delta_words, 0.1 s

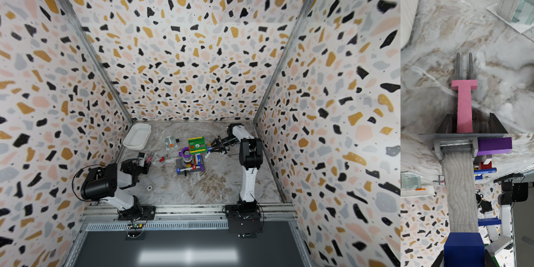R 79 741 482, -89 39 -24, 22 -10 -97, 36. L -378 881 449, 20 56 81, 97 -1 -23, 38. Camera 898, 1 77 64, 100 -1 0

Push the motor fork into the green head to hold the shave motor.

R right 0 close 36 L left 6 down 3 away 3 tipnear 1 ccw 1 close 2
